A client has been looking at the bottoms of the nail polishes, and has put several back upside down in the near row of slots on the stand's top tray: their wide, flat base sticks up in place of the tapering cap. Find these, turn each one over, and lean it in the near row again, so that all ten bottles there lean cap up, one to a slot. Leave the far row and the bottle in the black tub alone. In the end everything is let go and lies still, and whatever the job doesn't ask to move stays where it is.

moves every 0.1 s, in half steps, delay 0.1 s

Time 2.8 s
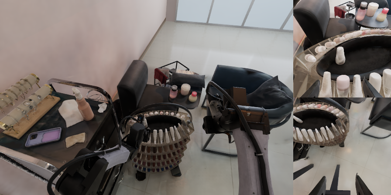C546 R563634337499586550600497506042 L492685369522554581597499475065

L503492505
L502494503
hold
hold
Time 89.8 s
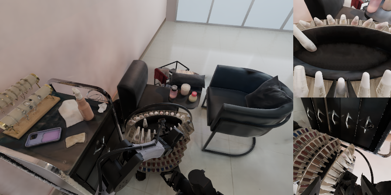C546 R519682299429552547449416516059 L518696368494562578600500508013

L502502499500500500509
L501504497
L501504497
hold
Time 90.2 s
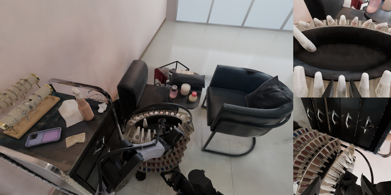C546 R519682299429552547449416516059 L519696368494562579600500508023

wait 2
L499490496
L500480493503502498500
L502448484507502493500
L504418476511504488500
L503386446512504485500
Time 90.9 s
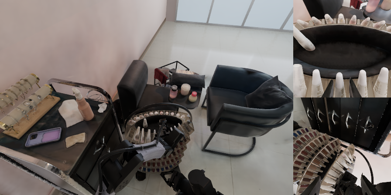C546 R519682299429552547449416516059 L520695367495561579600500507022

L501368418512502485500
L498386408508500490538
L493410412507496493538
L481444438505494497517
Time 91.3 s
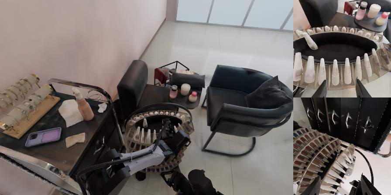C546 R519682299429552547449416516059 L523677355502559581600494502051

L477462458505492497500
L474476479505492497500
L475482488505494497500
L477484491
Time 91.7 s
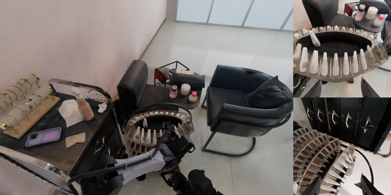C546 R519682299429552547449416516059 L523673349501558582600493504060

L478484493
L481482493
L481482493
L485484495
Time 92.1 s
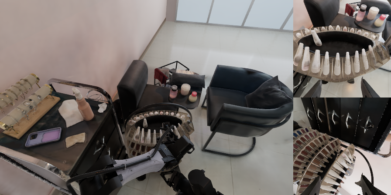C546 R519682299429552547449416516059 L522673348500557582600493504060

L492492498
L497500499
hold
hold
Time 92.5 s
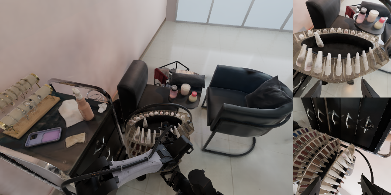C546 R519682299429552547449416516059 L521671347500556583600492505060

hold
hold
hold
hold
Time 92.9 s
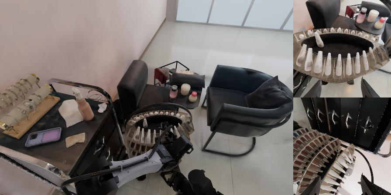C546 R519682299429552547449416516059 L521671347500556583600492505060

hold
hold
hold
hold
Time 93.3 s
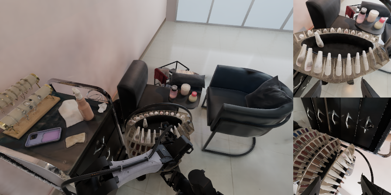C546 R519682299429552547449416516059 L521671347500556583600492505060

hold
hold
hold
hold
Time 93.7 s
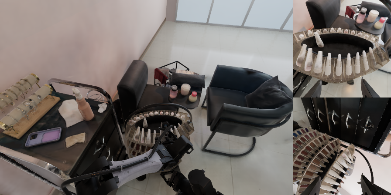C546 R519682299429552547449416516059 L521671347500556583600492505060

done
